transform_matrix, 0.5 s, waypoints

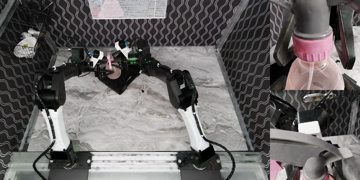R 473 121 193, 0 100 -5, 100 0 -9, 48. L 472 130 140, 13 -98 -14, -99 -13 1, 78. Camera -102 -22 852, 51 2 -86, 0 -100 -2
right matrix: 0.092 0.996 -0.002 0.473 0.049 -0.002 0.999 0.121 0.995 -0.092 -0.049 0.193; gripper: 0.048
left matrix: 0.027 -0.992 0.127 0.472 -0.142 -0.129 -0.981 0.130 0.989 0.008 -0.145 0.140; gripper: 0.078

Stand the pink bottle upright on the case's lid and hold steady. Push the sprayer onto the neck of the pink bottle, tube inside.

right matrix: 0.061 0.998 -0.012 0.469 0.037 0.009 0.999 0.087 0.997 -0.061 -0.037 0.204
left matrix: 0.025 -0.992 0.125 0.471 -0.141 -0.128 -0.982 0.130 0.990 0.007 -0.143 0.142; gripper: 0.093
